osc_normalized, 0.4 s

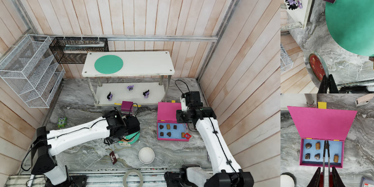R 276 -303 189, 45 -1 -89, 0 -100 1, 19. L 213 94 192, 48 38 -79, -62 -48 -62, 3. Camera -118 -57 882, 63 -2 -78, -2 -100 1

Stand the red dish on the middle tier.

[0.002, 0.000, 0.005, 0.000, 0.000, 0.000, 0.72, 0.036, -0.310, -0.037, -0.035, -0.027, 0.004, 1.00]
